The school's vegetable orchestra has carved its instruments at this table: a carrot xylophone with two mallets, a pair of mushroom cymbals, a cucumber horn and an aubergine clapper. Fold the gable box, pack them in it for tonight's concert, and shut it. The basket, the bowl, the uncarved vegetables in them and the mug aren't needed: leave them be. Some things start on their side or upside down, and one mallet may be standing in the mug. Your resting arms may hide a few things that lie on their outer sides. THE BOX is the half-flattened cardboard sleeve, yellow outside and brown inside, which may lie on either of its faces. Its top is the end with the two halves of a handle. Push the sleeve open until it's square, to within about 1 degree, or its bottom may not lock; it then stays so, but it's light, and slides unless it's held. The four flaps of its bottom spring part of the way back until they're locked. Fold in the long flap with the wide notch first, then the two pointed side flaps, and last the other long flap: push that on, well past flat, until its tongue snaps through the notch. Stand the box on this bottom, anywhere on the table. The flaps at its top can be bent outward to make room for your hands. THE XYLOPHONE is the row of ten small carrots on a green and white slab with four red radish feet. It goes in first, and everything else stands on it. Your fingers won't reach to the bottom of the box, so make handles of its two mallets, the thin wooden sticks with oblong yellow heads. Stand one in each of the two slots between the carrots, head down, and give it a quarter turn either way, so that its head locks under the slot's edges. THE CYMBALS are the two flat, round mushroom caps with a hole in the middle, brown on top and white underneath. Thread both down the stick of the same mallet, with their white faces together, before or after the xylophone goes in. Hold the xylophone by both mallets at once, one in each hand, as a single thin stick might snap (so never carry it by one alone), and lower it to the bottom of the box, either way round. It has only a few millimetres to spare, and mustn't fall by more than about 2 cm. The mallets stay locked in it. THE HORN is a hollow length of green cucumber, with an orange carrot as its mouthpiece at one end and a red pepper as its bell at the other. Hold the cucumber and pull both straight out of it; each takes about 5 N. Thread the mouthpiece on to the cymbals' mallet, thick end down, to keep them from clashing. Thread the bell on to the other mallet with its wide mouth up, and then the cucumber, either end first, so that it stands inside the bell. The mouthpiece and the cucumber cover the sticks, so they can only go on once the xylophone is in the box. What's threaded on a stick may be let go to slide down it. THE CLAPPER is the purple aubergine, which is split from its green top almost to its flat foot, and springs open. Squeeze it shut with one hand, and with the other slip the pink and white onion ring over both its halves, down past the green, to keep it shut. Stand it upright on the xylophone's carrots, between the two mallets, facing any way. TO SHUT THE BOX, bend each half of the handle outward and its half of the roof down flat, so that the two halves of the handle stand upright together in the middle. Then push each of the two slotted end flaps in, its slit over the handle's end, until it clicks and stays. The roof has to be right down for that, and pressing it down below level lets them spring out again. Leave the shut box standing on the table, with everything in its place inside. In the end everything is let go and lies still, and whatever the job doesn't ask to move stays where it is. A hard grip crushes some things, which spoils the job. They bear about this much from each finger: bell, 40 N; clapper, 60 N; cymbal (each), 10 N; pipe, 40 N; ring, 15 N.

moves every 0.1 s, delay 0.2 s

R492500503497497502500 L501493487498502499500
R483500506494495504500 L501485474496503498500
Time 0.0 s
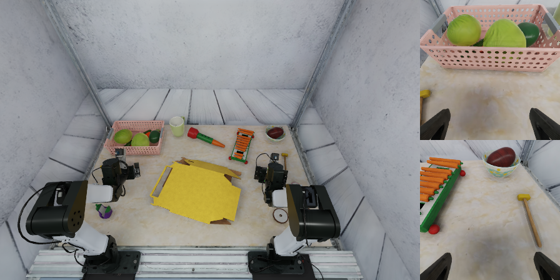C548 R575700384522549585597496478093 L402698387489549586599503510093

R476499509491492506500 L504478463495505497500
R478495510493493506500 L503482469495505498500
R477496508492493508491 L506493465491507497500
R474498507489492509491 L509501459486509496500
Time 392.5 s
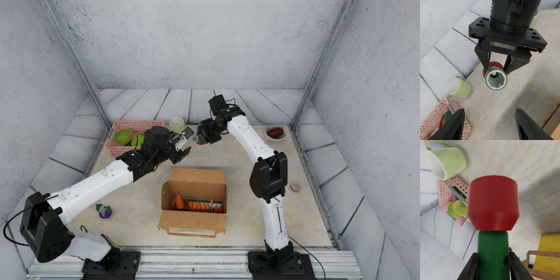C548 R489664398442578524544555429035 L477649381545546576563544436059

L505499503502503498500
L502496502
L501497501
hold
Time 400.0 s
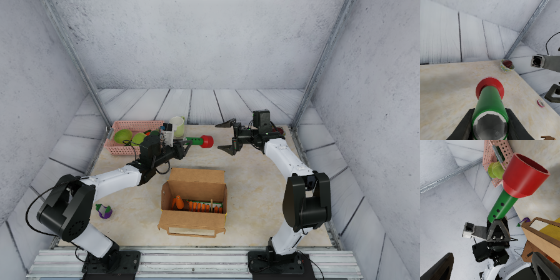C548 R507648387408529526513586451088 L478659391568518571569451446034

L496490495489506472500
L496493495488507473500
L497497495486507474500
L497501495485508475500
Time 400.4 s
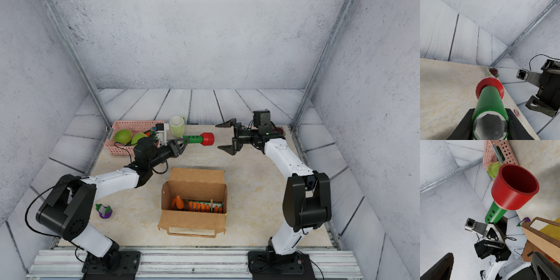C548 R508648387408529526513586451088 L476656390573507568552430451034

L496501495485509475500
L495501495485510476500
L495500495484510476500
L495500494484511477500
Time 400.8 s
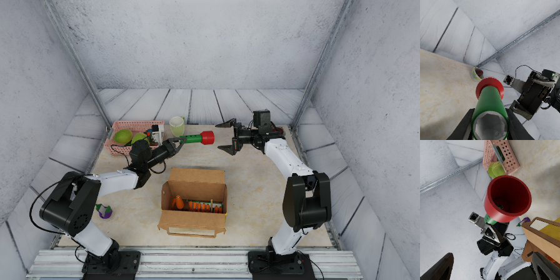C548 R508648387408529526513586451088 L474656389577499564531414460034

L495500493484512478500
L494502493483513479500
L494502493482513479500
L497503494486510485500
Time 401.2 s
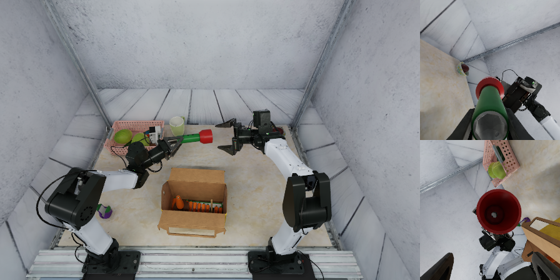C548 R508648387408529526513586451088 L472655389581490558509404472034

L499503494491507490500
L501504495495505495500
L500507497496503497500
L500510499496502499500
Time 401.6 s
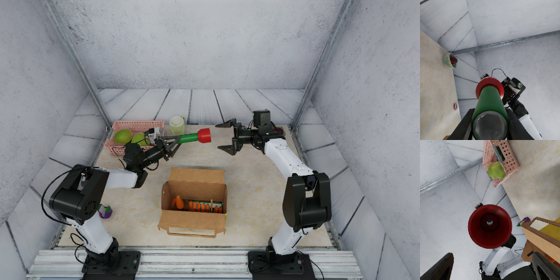C548 R508648387408529526513586450088 L472653388583485553495402480034

L499511500496501500500
L499510500497501500500
L499506500
L499502500
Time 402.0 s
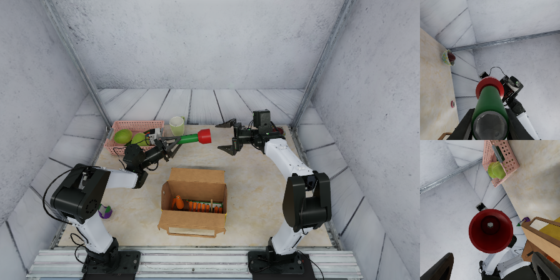C548 R508648387408529526513586450088 L472655387584485552494402483034

hold
hold
hold
hold
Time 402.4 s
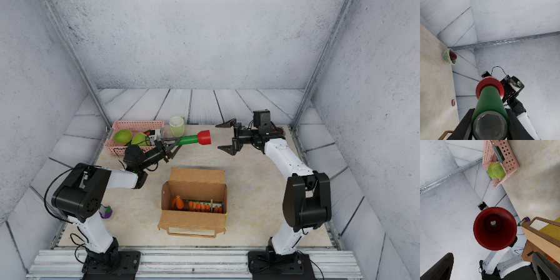C548 R508648387408529526513586450088 L472656387584486552493402484034

R486506503500501500500
R472511506500502501500
R471512506
R471512507
R478510511
R483508511
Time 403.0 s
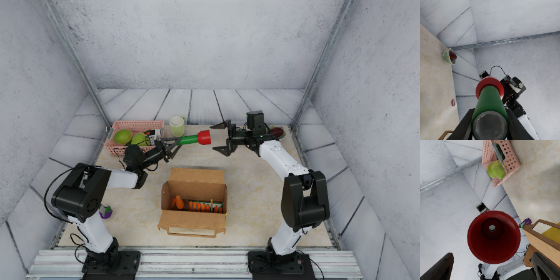C548 R500651387408529526513586450088 L472656387584486552493402484034

R485506508
R489503506501501501495
R493501504501501501495
R495501503501501501490
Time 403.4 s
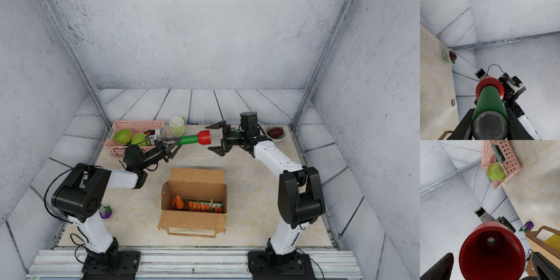C548 R497653390409530528512585449086 L472656387584486552493402484034

R495502502501500500490
R495502501500500500492
R495503500
R495502500
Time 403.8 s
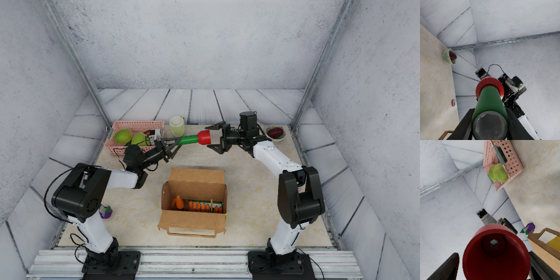C548 R497652390409529529512586450074 L472656387584486552493402484034

R497502501
R499502501
R500501501500500500495
R500500500500500500495
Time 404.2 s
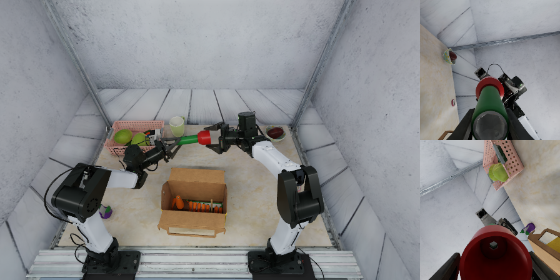C548 R495653390409529529512586450073 L472656387584486552493402484034

R500500500500500500490
R500500499500500500490
R500500500500500500490
R500500499500500500490
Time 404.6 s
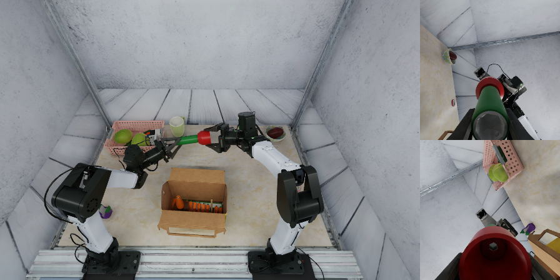C548 R495653390409529529512586450062 L471656387584486552493402483034

R500500499500500500495
R500500499500500500495
R506499501500500500495 L499501500
R511499502500500500505 L497501499
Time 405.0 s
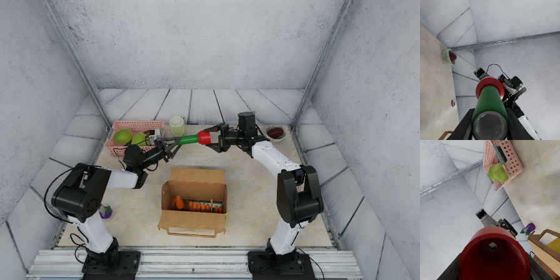C548 R495653390409529529512586450062 L471656387584486552493402483034

R515499502 L495501499
R517499501 L493501499
R520498503 L491501500
R523497505 L488501501
R527497507502503499500 L488501502499497500500
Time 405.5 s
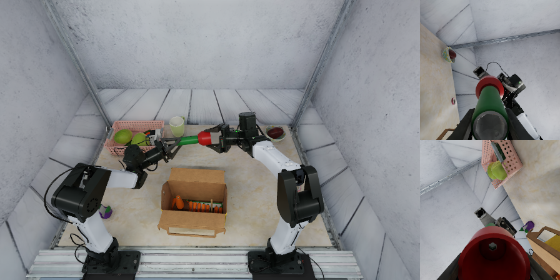C548 R496653389408529526512585449062 L472656386586486549493402483034

R528496508502504499500 L488501504499496500500
R523495505503502499500 L494499502
R510493499503499500500
R507491496503498500500
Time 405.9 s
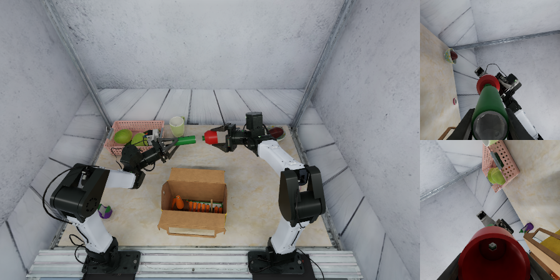C548 R504654392410530531510585448062 L469656387585486551494402483034

R507490496503497500500
R510489496503497501500
R512488497503497501500
R509486497504497501500
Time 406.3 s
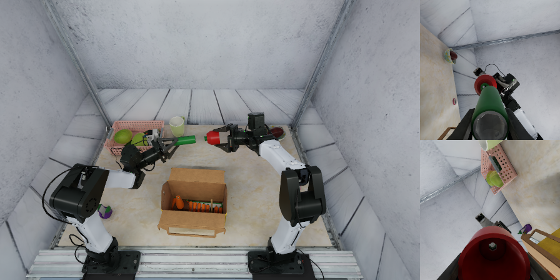C548 R506656392410531530511584447062 L469656387585486551494402483034

R505485497504497501500
R502484497505497502500
R501483497505497502500
R501483497505497502500
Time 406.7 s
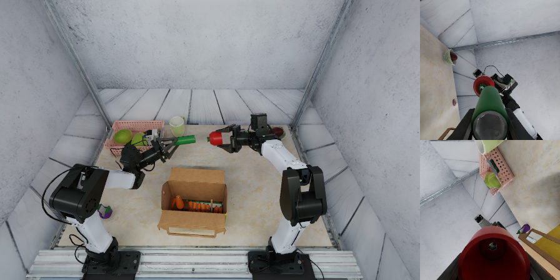C548 R508656392410532530512583446062 L468656387584486552494402483034

R501483497505497502500
R501484498504497502500
R501487498504498501500
R500492497
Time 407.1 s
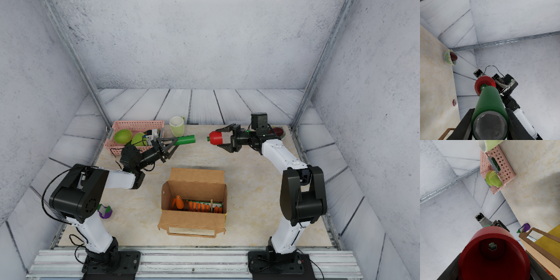C548 R508654392409530529512585448062 L468656387584486552494402483034

R500496497
R500498498
hold
hold
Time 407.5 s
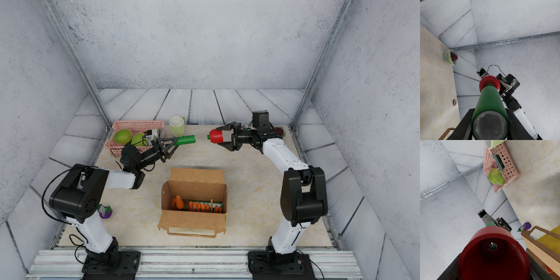C548 R508652392409529529512586450062 L468656387584486552494402483034

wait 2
R499487485500499499500
R498473469502499498500
R499474459508496494500
R499485457513495490500
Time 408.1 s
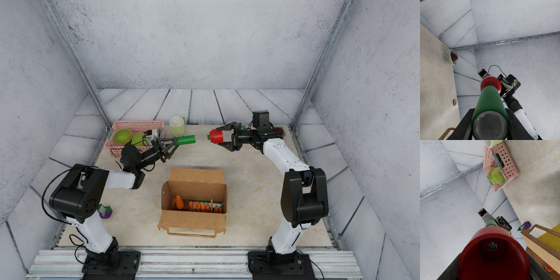C548 R508649389409529529512586451062 L468656387584486552494402484034

R499507461513493486500
R499524465511493483500
R501527468512492481500
R501524466514491481500
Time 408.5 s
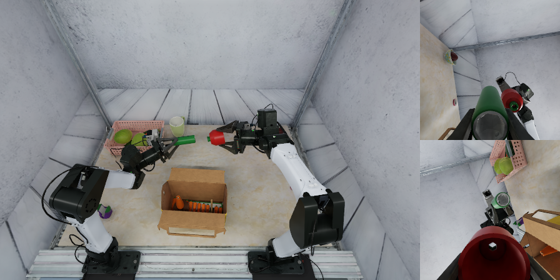C548 R508639375409531528522592469062 L468656387584486552494402484034

R502520465516490481500
R502519464516489481500
R502520465515488481500
R502521466514488481500
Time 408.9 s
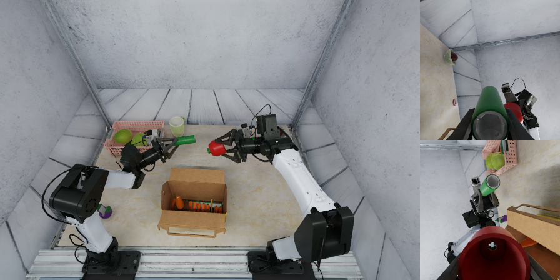C548 R508640364412541525539591490062 L468656387584486552494402484034

R503521467514487481500
R503520467514487481500
R504519468514486481500
R504518468513486482500
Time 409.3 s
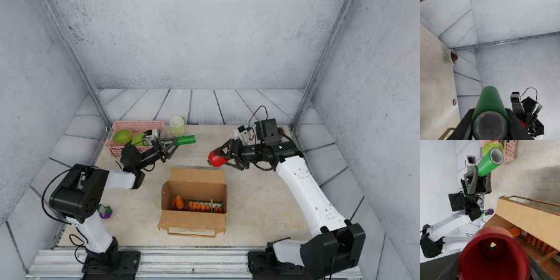C548 R508641353416550522553584512062 L468656387584486552494402484034

R504517469513485482500
R504516470513484482500
R504515473514484483500
R504514476514484483500
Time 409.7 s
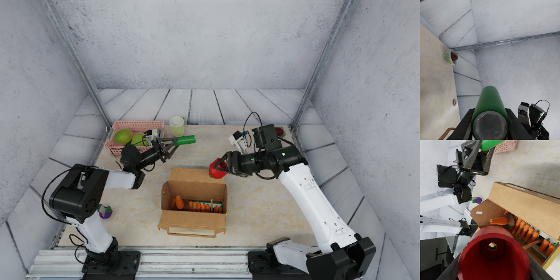C548 R509644342421559517560572534062 L468656387584486552494402484034

R504514480514483484500
R504514482514483484500
R504516486514482484500
R505516487514482484500
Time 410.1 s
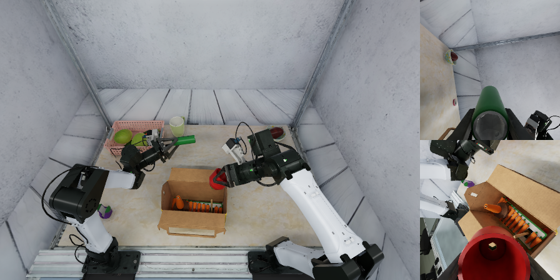C548 R509645334426566512561557555062 L468656387584486552494402484034

R505517491514482484500
R504518493514481484500
R504519495513481484500
R504519497513480485500
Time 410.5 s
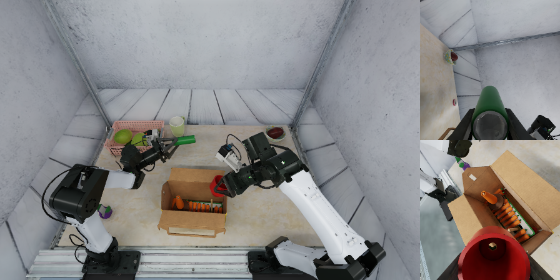C548 R509649330433574509554540574062 L468656387584486552494402484034

R503521498512480485500
R503522498511479485500
R503522498510479484500
R503521498510479484500
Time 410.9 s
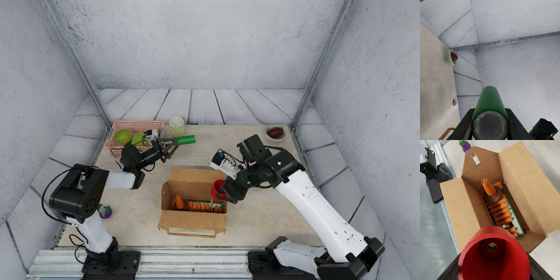C548 R510652328440579507540523589062 L468656387584486552494402484034

R503517499507485488500
R504515499506486489500
R504516499506486489500
R503516498505486489500
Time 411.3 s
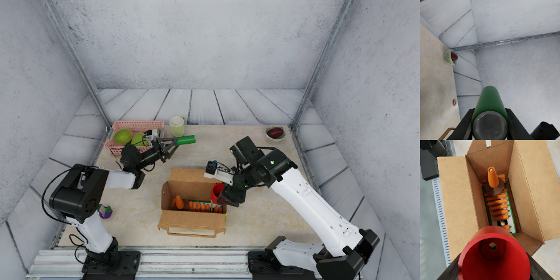C548 R510655327446584505525510596062 L468656387584486552494402484034

R503517498504486488500
R503518498504485488500
R503517498504486488500
R503514498502490491500
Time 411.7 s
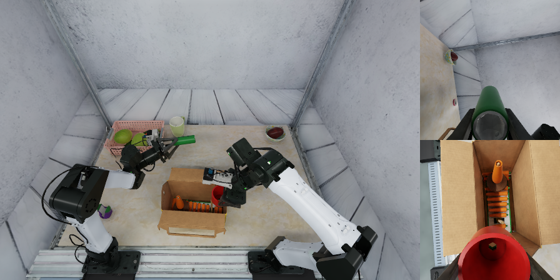C548 R510657326451587503510502599062 L468656387584486552494402484034

R504511499501495493500
R504510500499498494500
R503510500498500494500
R503509499497500494500
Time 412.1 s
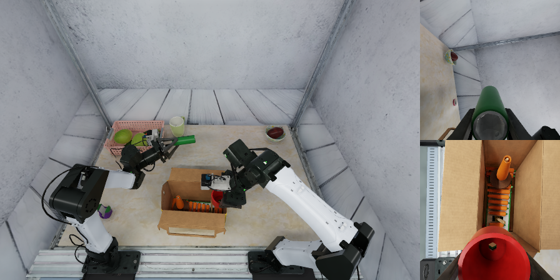C548 R510659326454589503501497600062 L468656387584486552494402484034

R503509499497500495500
R502508500497501495500
R502505500498501497500
R501503500
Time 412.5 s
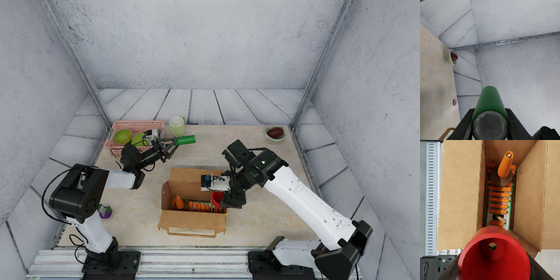C548 R510660326457590502501498600062 L468656387584486552494402484034

hold
hold
hold
hold
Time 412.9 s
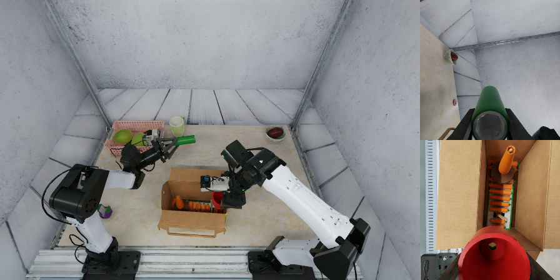C548 R511661325458591501501499600062 L468656387584486552494402484034

R493501505
R487503510501501501500
R487502510
R486500512502501502500
R487498512503501503500
R486498513503501503500
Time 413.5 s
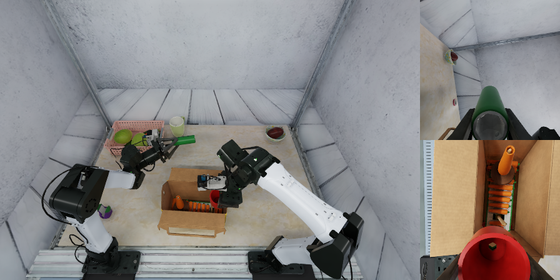C548 R508663327459591500501500600062 L468656387584486552494402484034

R487499511503500503500
R488497510503500502500
R489496510502500502500
R490496508502501502500
